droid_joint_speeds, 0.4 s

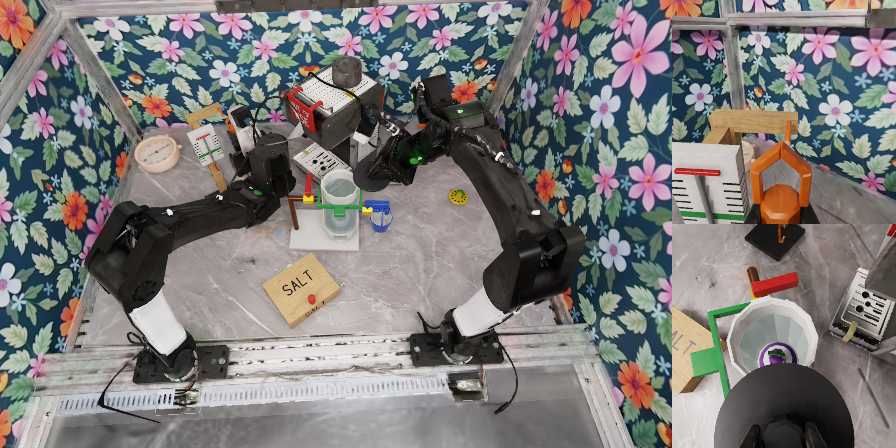R joints 14 85 90 -66 -32 -46, 312 -137 272, 25 61 -76, 93 -37 0, 21. L joints -41 98 64 33 -76 -2, 422 160 289, 81 58 0, 58 -81 -1, 17. Camera -188 -35 875, 53 -2 -85, -5 -100 -1

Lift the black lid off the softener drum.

[-0.09, -0.03, -0.01, -0.08, -0.04, -0.10, 0.95, 0.00, 0.00, 0.00, 0.00, 0.00, 0.00, 1.00]
